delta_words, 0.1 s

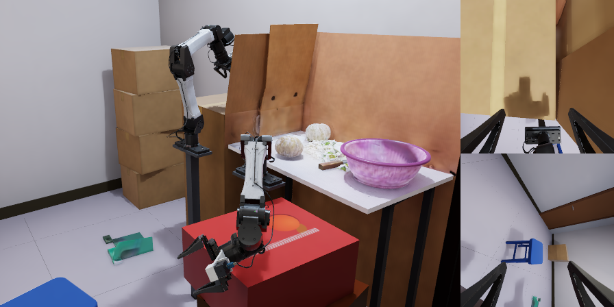R -100 610 866, -90 35 -26, -42 -86 29, 95. L 4 283 2017, 38 88 28, 63 -2 -78, 95. Camera 598, 0 32 95, 100 0 0

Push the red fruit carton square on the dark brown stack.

R right 3 down 35 tipnear 1
